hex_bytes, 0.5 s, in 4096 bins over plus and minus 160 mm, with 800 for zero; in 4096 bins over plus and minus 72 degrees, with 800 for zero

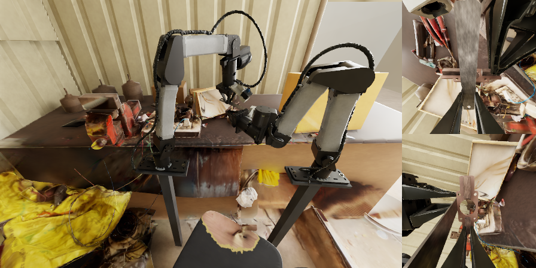R 131 322 623, -49 -4 87, 17 98 13, 8. L 129 285 679, 11 97 21, -75 22 -62, 21. Camera 491, 0 58 82, 100 0 0

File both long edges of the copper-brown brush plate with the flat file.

7FB8187FF7FD7F27FAFFF5CD7FA846804800800FFF
